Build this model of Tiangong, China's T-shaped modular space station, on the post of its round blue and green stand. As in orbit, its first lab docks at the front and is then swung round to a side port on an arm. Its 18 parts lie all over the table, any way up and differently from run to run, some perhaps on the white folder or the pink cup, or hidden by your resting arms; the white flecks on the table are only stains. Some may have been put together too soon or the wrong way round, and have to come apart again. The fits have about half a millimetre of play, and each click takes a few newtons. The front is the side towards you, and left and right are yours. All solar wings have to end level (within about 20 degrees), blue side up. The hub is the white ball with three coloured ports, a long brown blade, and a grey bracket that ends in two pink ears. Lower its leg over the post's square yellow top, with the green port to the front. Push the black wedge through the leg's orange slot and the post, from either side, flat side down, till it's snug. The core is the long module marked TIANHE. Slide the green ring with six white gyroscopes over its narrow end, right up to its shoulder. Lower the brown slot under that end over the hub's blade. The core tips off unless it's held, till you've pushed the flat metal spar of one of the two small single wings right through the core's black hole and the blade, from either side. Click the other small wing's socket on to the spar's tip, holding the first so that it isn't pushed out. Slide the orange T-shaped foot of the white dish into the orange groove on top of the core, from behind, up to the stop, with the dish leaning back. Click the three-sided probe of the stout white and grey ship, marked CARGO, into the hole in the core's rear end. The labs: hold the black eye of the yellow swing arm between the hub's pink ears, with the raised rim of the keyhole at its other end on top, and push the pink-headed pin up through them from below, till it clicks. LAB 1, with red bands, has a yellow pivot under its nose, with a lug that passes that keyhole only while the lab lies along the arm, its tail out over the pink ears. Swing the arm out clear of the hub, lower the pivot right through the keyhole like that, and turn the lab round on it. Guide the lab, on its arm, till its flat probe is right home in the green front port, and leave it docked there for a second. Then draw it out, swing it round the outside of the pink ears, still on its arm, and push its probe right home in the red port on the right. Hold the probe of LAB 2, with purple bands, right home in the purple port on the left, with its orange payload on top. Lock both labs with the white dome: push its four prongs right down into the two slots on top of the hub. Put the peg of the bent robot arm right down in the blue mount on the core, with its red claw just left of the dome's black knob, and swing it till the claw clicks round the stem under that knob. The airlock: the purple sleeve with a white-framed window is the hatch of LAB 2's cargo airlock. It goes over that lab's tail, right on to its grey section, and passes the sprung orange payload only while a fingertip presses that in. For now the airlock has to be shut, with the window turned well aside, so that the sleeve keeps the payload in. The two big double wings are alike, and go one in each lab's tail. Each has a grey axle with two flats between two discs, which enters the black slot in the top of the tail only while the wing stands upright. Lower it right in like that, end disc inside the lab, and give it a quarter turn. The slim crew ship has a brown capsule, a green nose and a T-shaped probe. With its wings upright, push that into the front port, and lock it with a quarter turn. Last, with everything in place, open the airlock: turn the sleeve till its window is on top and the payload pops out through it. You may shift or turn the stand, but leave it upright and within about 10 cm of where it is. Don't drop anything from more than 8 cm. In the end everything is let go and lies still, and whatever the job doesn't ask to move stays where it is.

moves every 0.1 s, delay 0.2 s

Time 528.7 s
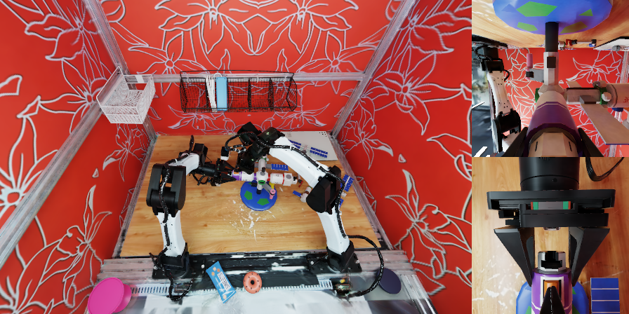C550 R504672373451587502509503600000 L505679372596525491509501600046

R502491498
R502491498
R502493499
R502496499
